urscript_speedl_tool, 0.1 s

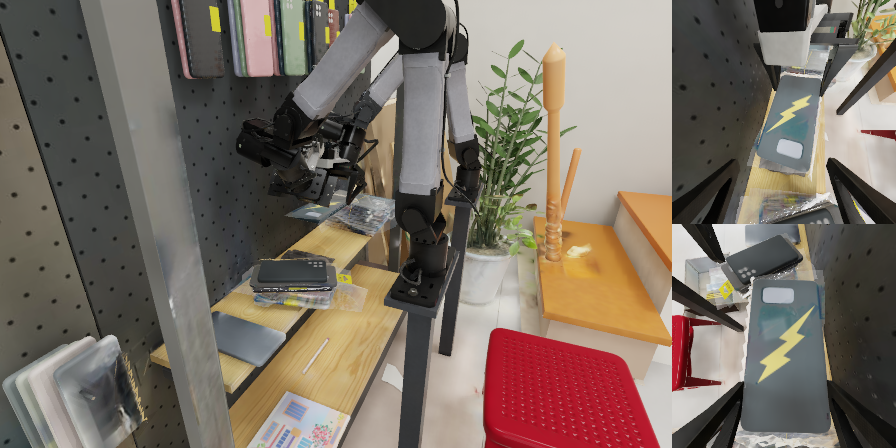R -9 304 904, -32 80 -51, -85 -1 52, 82. L -66 260 784, 13 64 76, 95 13 -28, 92. Camera 448, -1 39 92, 100 1 0

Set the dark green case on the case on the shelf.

speedl(in_tool([0.015, 0.014, 0.009, 0.13, 0.02, -0.14]), a=5) # right
rq_move(58) # right
speedl(in_tool([0.018, 0.001, 0.014, -0.06, 0.00, 0.06]), a=5) # left
rq_move(0) # left
